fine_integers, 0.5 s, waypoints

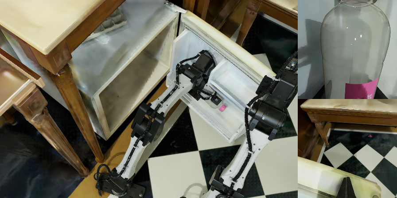R 408 -254 467, 84 -20 -50, -21 -98 2, 0. L 480 -37 147, 30 -32 -90, -81 41 -42, 56. Camera -199 -26 1325, 43 15 -89, 33 -94 0
40773,-25436,46728,26044,-2615,14941,0,48040,-3709,14671,-15063,25516,-6666,5603

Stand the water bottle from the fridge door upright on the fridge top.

40232,-24996,43795,26867,-2608,13819,0,45628,-2543,19374,-15068,25591,-6494,1561
